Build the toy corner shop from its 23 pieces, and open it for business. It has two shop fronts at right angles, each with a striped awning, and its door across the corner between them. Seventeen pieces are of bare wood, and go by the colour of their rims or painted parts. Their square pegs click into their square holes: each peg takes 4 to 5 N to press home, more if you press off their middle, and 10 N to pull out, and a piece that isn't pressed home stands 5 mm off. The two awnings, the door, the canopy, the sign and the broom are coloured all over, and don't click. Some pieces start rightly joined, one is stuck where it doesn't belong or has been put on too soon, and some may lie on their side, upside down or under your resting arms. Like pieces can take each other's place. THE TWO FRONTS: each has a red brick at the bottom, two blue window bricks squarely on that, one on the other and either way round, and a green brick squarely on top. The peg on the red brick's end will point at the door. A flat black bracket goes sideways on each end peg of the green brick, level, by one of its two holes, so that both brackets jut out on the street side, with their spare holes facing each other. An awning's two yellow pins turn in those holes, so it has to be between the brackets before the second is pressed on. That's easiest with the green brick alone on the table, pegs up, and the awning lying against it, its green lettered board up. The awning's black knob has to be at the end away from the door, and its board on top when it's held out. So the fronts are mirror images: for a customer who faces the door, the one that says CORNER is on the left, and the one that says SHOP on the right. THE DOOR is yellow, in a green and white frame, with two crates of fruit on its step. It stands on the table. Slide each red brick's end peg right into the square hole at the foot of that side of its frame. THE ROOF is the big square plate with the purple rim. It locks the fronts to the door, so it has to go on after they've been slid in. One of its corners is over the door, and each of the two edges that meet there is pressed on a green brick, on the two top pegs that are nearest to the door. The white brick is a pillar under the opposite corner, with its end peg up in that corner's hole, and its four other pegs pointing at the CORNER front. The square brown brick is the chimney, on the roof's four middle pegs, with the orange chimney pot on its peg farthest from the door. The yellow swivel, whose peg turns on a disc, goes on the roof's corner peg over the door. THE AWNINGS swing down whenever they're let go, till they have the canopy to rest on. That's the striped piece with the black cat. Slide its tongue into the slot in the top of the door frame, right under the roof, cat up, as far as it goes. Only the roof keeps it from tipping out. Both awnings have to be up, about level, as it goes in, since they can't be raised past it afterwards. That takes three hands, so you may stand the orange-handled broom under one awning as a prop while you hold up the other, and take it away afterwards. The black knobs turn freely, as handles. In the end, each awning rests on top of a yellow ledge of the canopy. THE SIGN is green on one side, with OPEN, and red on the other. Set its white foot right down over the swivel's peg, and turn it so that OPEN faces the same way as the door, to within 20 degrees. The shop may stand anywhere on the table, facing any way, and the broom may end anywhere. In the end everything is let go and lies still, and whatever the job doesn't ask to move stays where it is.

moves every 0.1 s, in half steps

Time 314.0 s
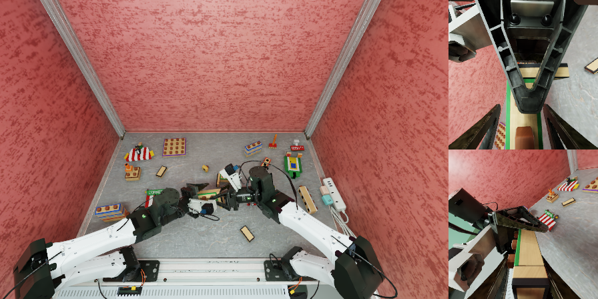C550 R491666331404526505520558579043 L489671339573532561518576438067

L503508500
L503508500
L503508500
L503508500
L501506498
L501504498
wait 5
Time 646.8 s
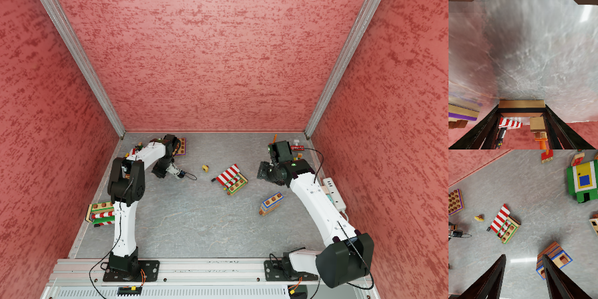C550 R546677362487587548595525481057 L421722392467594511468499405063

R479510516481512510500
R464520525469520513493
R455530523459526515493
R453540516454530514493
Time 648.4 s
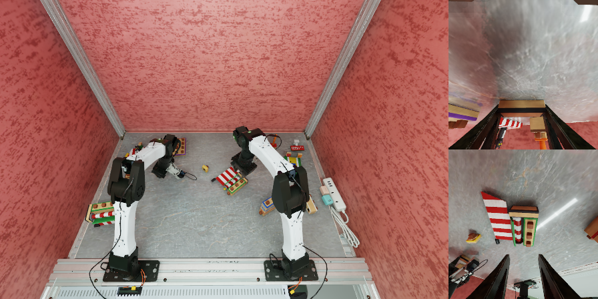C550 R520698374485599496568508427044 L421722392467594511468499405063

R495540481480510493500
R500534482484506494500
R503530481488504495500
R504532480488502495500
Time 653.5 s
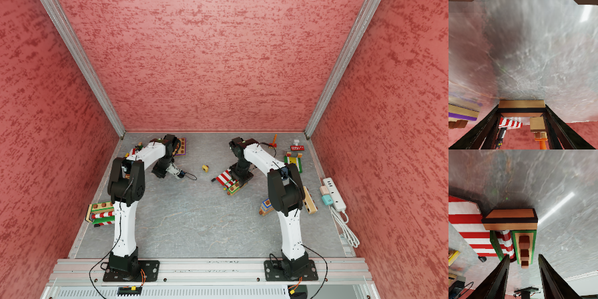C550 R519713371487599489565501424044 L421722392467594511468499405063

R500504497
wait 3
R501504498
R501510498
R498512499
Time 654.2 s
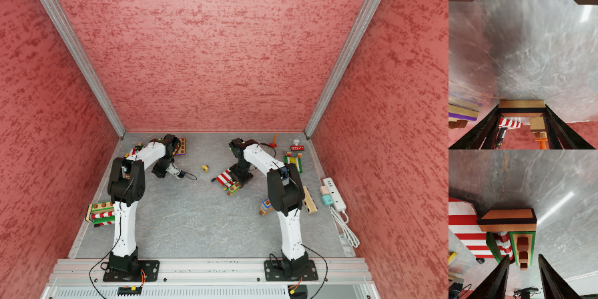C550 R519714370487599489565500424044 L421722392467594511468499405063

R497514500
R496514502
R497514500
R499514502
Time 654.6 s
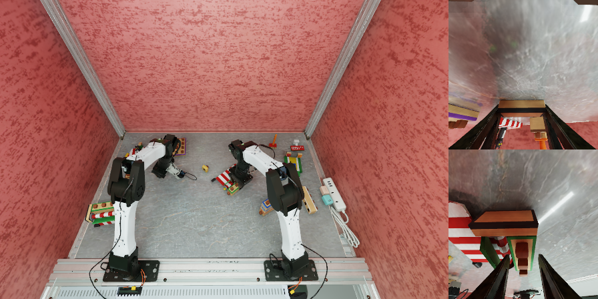C550 R519716370487599488566499424044 L421722392467594511468499405063

R499512502
R497508503
R499504502
hold
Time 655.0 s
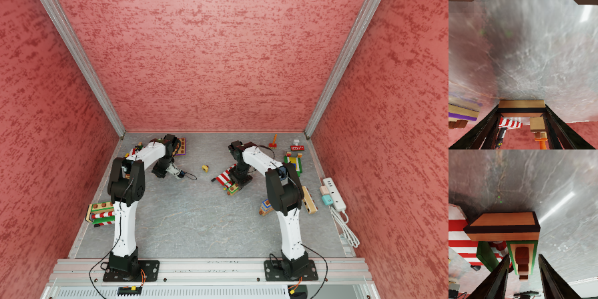C550 R519718370487599489565500424044 L421722392467594511468499405063

hold
hold
hold
R499500502503500500473
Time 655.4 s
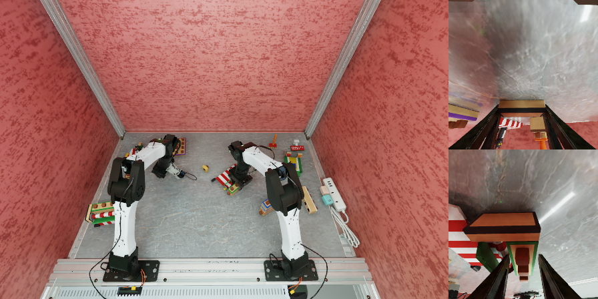C550 R519718370487599489565500424038 L421722392467594511468499405063

R499498502503500500473
R500498500503500500486
R500498500503500500487
R500498500502500501487
R500498500503500500487
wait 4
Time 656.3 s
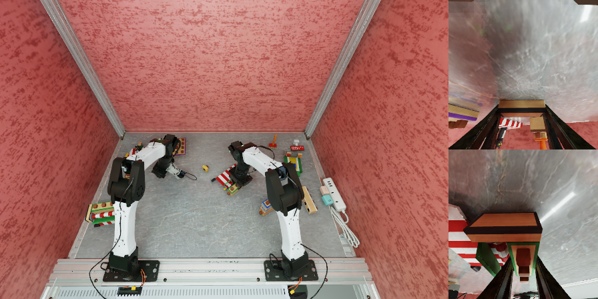C550 R519718370487599489565500424031 L421722392467594511468499405063

hold
hold
hold
hold
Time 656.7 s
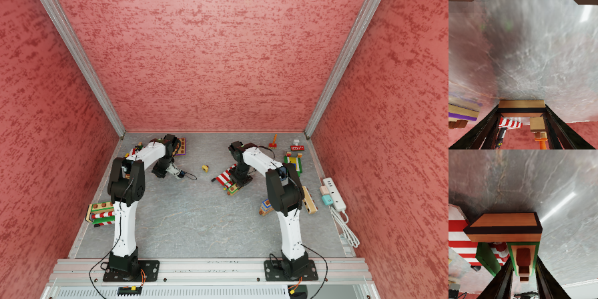C550 R519718370487599490565501424031 L421722392467594511468499405063

L502468501
L500436503
L519414511508494494490
L537406518520488488490
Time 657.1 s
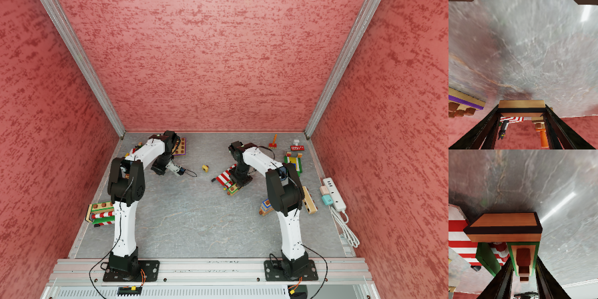C550 R519718370487599490565501424031 L421716394468594511469501405063

L559426513527482481490
L573438512535476474490
L594440516542476468490
L601442522549474463490
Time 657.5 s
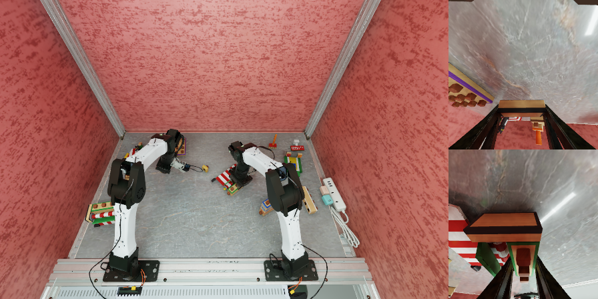C550 R519718370487599490565501424031 L429714394473595518479512403063

L600446526551472457490
L599450531551470454490
L601450529551472451490
L605446530551472448490
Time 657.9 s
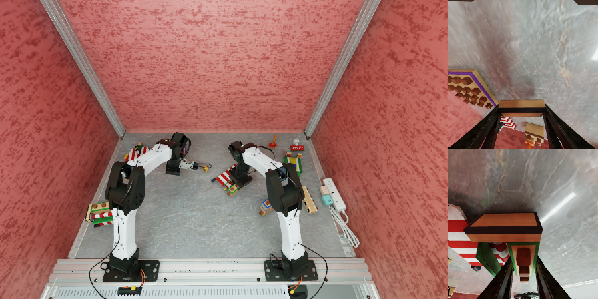C550 R519718370487599490565501424031 L441715394484594529494529404063

L608442527549474444490
L610436527549474442490
L610434521547476440490
L608432517544476438490
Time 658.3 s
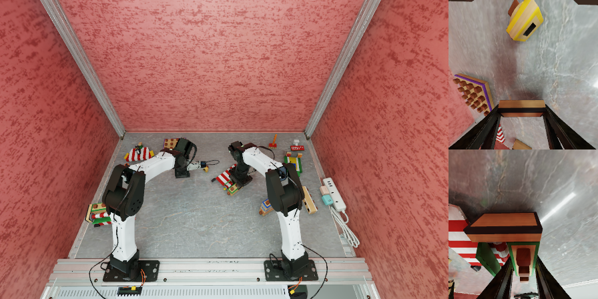C550 R519718370487599490565501424031 L453715393498591541513541410063

L609430513542478436490
L609426510541480432490
L607422503539482431490
L607420500536484429490
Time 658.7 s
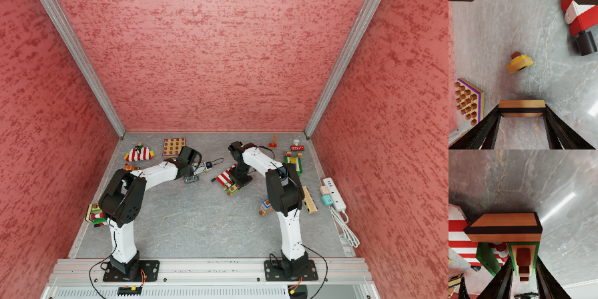C550 R519718370487599490565501424031 L465716389513585551531545416063

L603416495535486427490
L604412490534486424490
L601410482530488423490
L599406478528490422490
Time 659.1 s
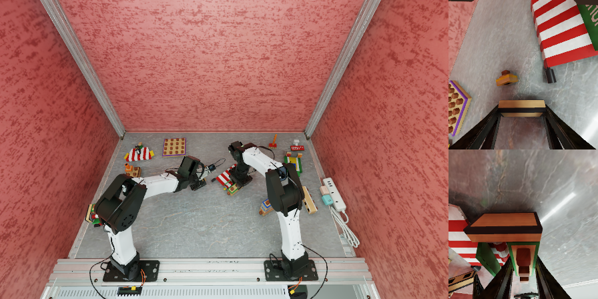C550 R519718370487599490565501424031 L475716383530576557549540422063

L595404473527494421490
L591404466524496421490
L586402459521498421490
L584398455520500420490
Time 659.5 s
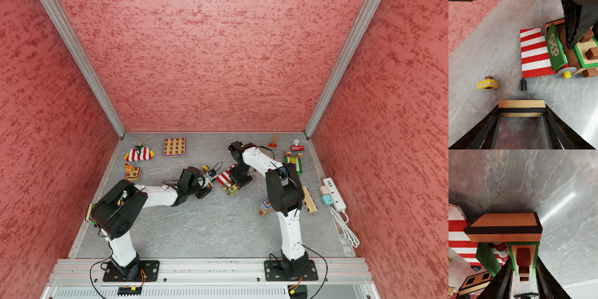C550 R519718370487599490565501424031 L484716373546566560561526425063

L578398450518502419490
L571400450516504422490
L559402466517504433490
L556410479519504443490
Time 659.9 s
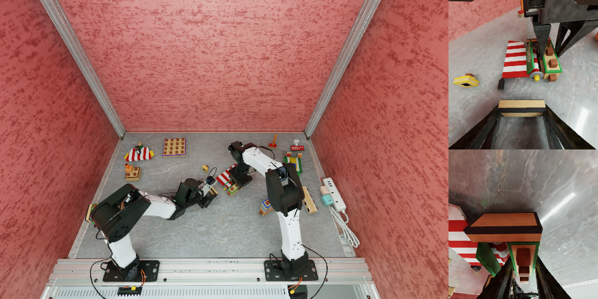C550 R519718370487599490565501424031 L490716364560554559566510425063

L553418489518504450490
L547436487517504457490
L541454485514504465490
L533458488512504473490
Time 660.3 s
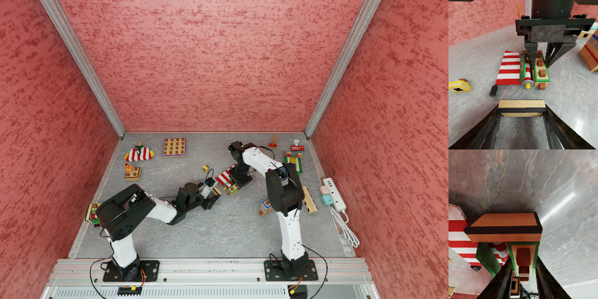C550 R519718370487599490565501424031 L494714362566545560567503425063

L529456496512504476490
L529454503514502477490
L529464503513502482490
L528468500511504483490
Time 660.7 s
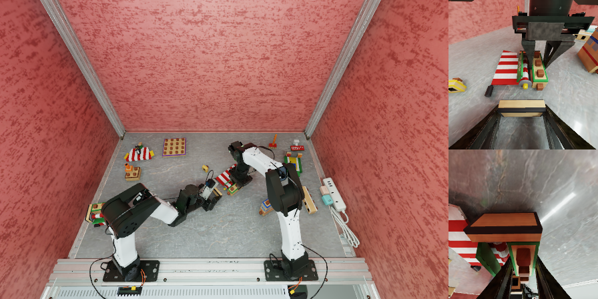C550 R519718370487599490565501424031 L495716361567543560567501425063

L530466502514504483490
L527458505514502483490
L527454505514502483490
L526448506514502483490
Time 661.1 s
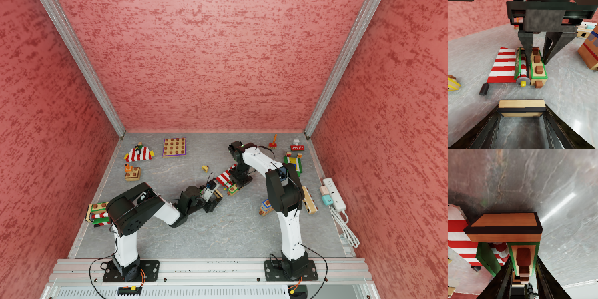C550 R519718370487599490565501424031 L496718361567544560566501425063

L523446506514502483490
L523448506514502483490
L523448506514502483490
L523448506514502483490
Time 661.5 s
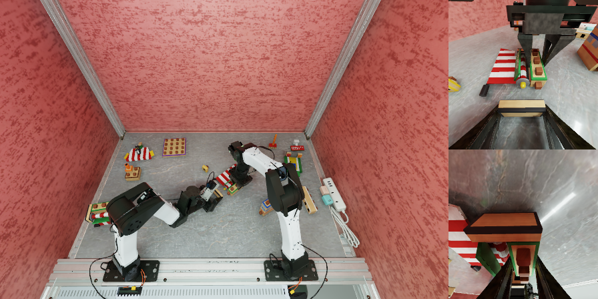C550 R519718370487599490565501424031 L496718361568543560566501425063

L522450505513502485490
L522450505513502485490
L522452505513502485490
L522452505513502485490
L522450505513502485490
L522450505513502485490
L522452505513502485490
L522450505513502485490
L522450505513502485490
L522450505513502485490
L500500500500500500490
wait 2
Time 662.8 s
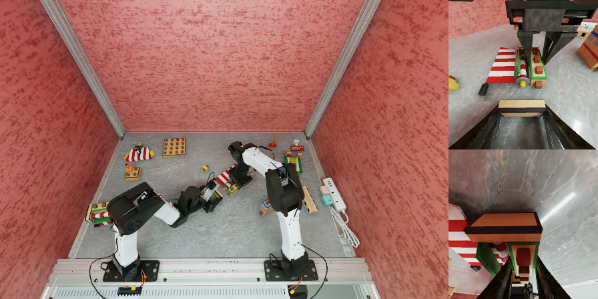C550 R519718370487599490565501424031 L496719361567544560566501425063

L503494500
L506488499
L504488501
L510474503506502492490
L522450505513502485490
L528438507515502482490
L525438508515502482490
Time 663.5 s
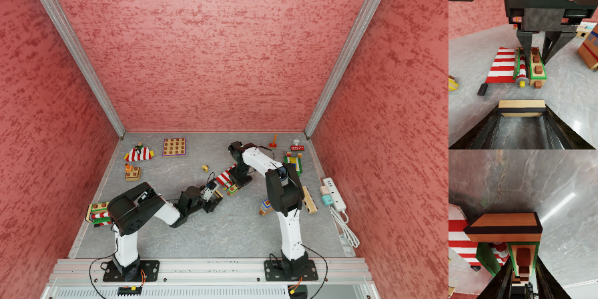C550 R519718370487599490565501424031 L496718361568543560566501425063

L522444508514502483490
L519448508513502485490
L516452508512500486490
L516454508512500486490
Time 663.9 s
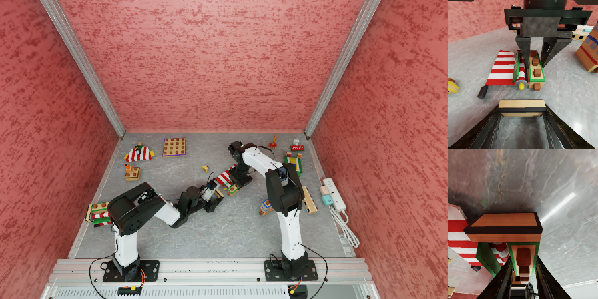C550 R519718370487599490565501424031 L497717361568542560566501425063

L516454508510500488490
L515454507510502488490
L515456507510502488490
L516456506510502488490
L515456507510500488490
L515456507510500488490
L515456507510500488490
L515456507510502488490
L515456507510502488490
L515456507510502488490
L500500500500500500490
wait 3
L504488501503500497490
L512466505508500491490
L515456507512500489490
L515456507510502488490
L515458507510502488490
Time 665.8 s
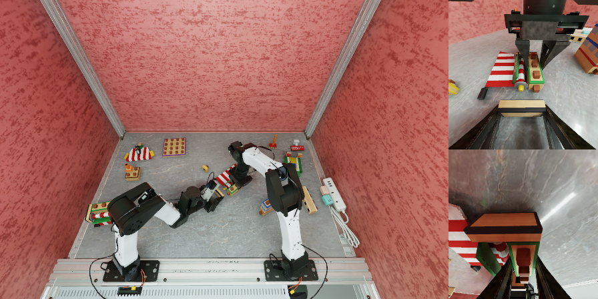C550 R519718370487599490565501424031 L497716361569540560566501425063

L513460506509500489490
L512462507509500492490
L511464506508500491490
L511464506508500491490
L511466506508500491490
L511466506508500491490
L511466506508500491490
L511466506508500491490
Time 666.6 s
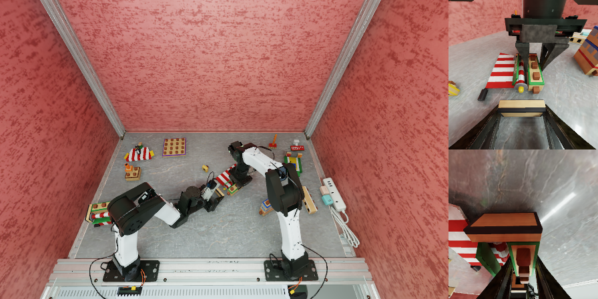C550 R519718370487599490565501424031 L497716361569539560566500425063

L511466506509500492490
L509468505508500494490
L507474504507500495490
L505478504504500495490
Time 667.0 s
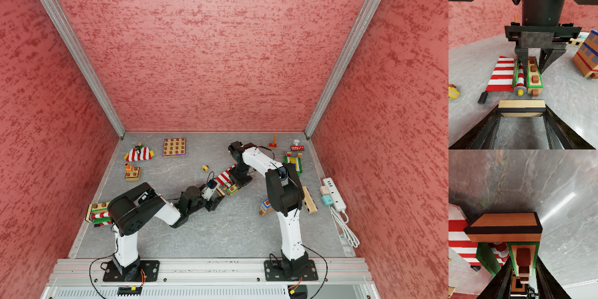C550 R519718370487599490565501424031 L498714361570537561566500424063

L505478504504500495490
L505478504504500495490
L503480503504500495490
L503480503504500495490
L503482503
L503486503
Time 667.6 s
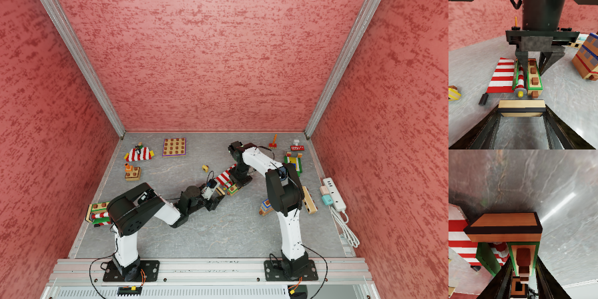C550 R519718370487599490565501424031 L498713362570536561566500425063

L502486501
L502486501
L502486501
L502488501
L502488501
L502490501
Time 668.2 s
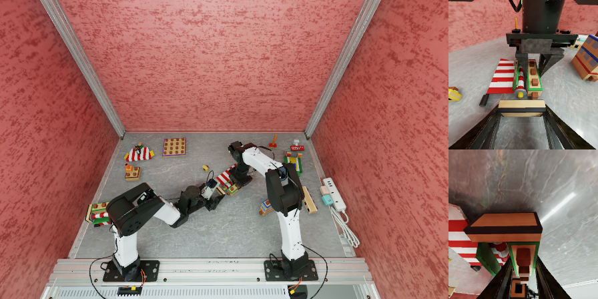C550 R519718370487599490565501424031 L498713362570536561566500425063

L502492501
L502494501
L502494501
L502494501
L502494501
L502494501
L502494501
L502494501
L500496500
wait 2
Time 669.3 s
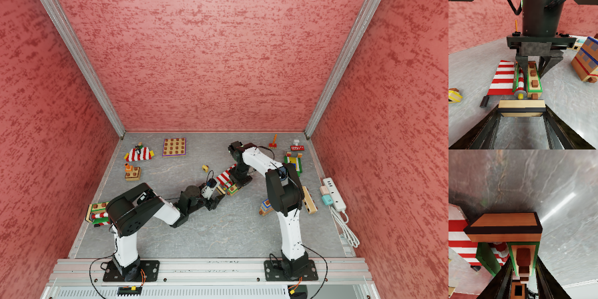C550 R519718370487599490565501424031 L499712362571535562566500425063

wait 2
L508508496
L515516494
L518522494
L515532497
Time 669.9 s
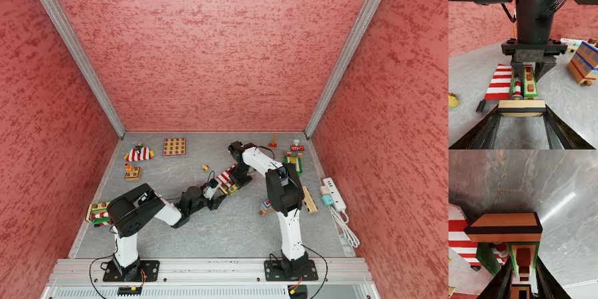C550 R519718370487599490565501424031 L501710361572532562565500424063

L507544501
L502544501496498505490
L502540501
L503538503
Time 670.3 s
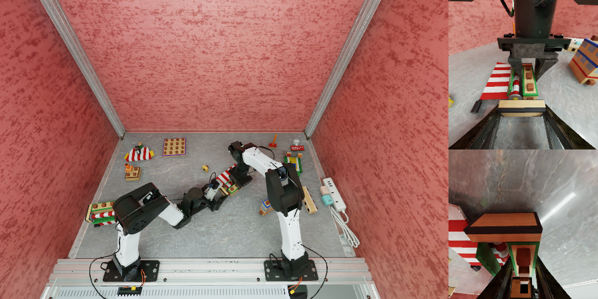C550 R519718370487599490565501424031 L502712361572532562565500424063

L503540503
L503542503496498505490
L500540500496498505490
L498534499496498505490
